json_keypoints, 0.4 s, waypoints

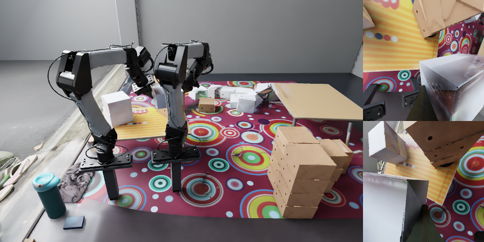R 234 -203 399, 30 44 -84, 29 -89 -36, 0. L 218 -64 398, 24 -41 -88, 6 -90 43, 0. Camera -765 -50 822, 86 -14 -50, -16 -99 0
{"right": {"points": [197.6, -256.6, 500.0, 231.0, -194.5, 402.3, 236.8, -212.2, 395.1]}, "left": {"points": [189.1, -15.4, 503.7, 218.8, -73.4, 402.4, 217.5, -55.4, 393.7]}}

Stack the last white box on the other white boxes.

{"right": {"points": [226.6, -198.3, 528.9, 256.1, -126.2, 437.1, 263.5, -142.8, 428.6]}, "left": {"points": [200.1, 26.6, 536.6, 231.6, -39.5, 441.0, 230.2, -22.3, 430.8]}}
